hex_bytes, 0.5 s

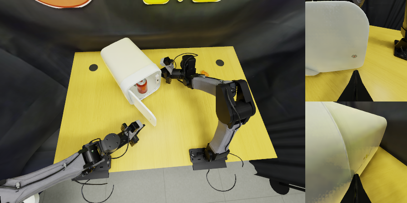R 43 606 411, -93 28 25, 27 1 96, 0. L -32 597 96, 76 36 55, 59 0 -81, 0. Camera 717, 3 94 35, 100 -3 0

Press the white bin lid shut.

7FD81280A7EC7FF802FFF916758AC790D7F27B5FFF
